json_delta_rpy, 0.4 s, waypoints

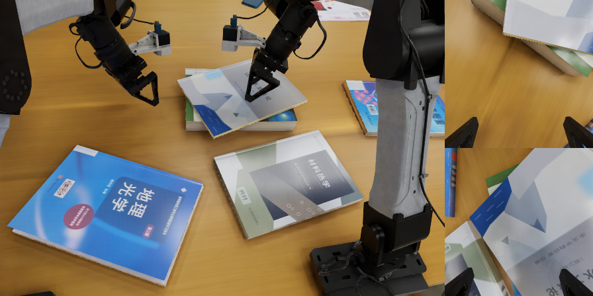R 384 -176 100, -15 43 -89, 88 -34 -32, 95. L 428 61 62, -7 -39 -92, -87 -43 25, 95. Camera -112 28 567, 58 -18 -80, -18 -98 9

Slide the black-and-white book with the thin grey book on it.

{"right": {"position": {"x": 13.8, "y": -87.6, "z": 1.2}, "rotation": {"roll": 21.0, "pitch": -13.2, "yaw": 5.8}}, "left": {"position": {"x": 20.3, "y": -44.5, "z": 12.9}, "rotation": {"roll": -8.5, "pitch": -12.8, "yaw": -19.1}}}
